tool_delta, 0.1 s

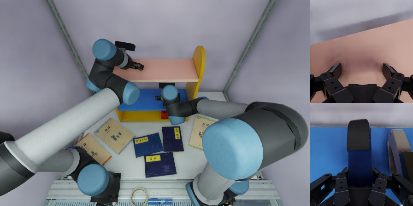R 64 706 621, -1 82 57, 100 1 1, 33. L -121 466 651, 23 73 65, 94 0 -34, 78. Camera 898, -1 77 64, 100 1 0

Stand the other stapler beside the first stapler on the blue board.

R511500505500501500467 L493500506500498501501
